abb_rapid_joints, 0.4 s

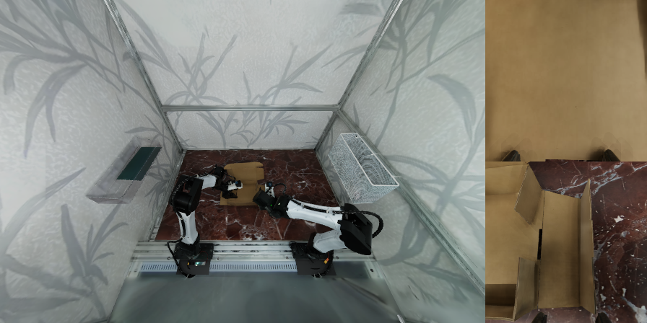R joints 58 82 49 -32 32 51, 243 -90 100, 62 0 -78, 0 -100 -1, 31. L joints -15 113 62 -24 40 68, 331 97 16, 1 -68 -74, -100 -1 0, 55. Camera -116 47 878, 64 0 -77, 0 -100 -1
T_ROB_R: MoveAbsJ [57.8,82.3,49.2,-32.4,31.9,50.9], vmax, fine, tool0;
T_ROB_R: g_MoveTo 30.5;
T_ROB_L: MoveAbsJ [-15.3,112.6,61.7,-24.1,40.0,68.2], vmax, fine, tool0;
T_ROB_L: g_MoveTo 55.4;

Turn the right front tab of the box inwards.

T_ROB_R: MoveAbsJ [57.1,82.2,50.4,-34.2,32.8,50.7], vmax, fine, tool0;
T_ROB_R: g_MoveTo 29.7;
T_ROB_L: MoveAbsJ [-15.3,112.9,61.4,-24.8,38.7,67.9], vmax, fine, tool0;
